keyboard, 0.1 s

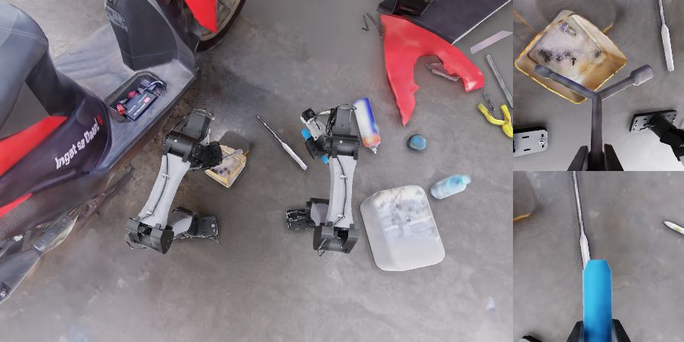R 186 1083 402, -23 90 37, 84 -1 54, 22. L -128 1076 333, 35 93 7, 91 -36 22, 14. Camera 1298, 0 96 27, 100 0 0

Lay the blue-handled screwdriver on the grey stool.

R> d9 r2 e2 x22 L> x14
